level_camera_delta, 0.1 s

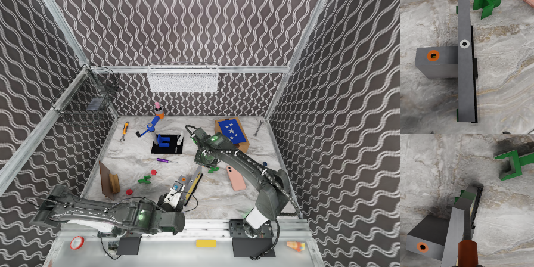R 20 707 361, -15 98 16, 95 19 -25, 14. L -88 716 200, 35 69 64, 87 1 -48, 44. Camera 883, 0 79 62, 100 -1 0

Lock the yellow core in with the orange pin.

R471489484482511498494 L500500500500500500501
